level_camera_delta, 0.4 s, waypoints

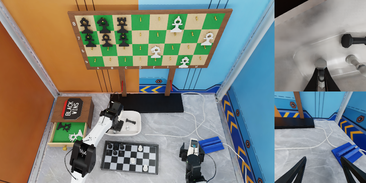R 295 1040 346, 23 38 90, 97 -12 -20, 82. L -145 1107 492, 1 98 21, 94 7 -33, 14. Camera 1129, -1 82 57, 100 1 0

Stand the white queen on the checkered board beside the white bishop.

R461480478499482480496 L506421509516500492494
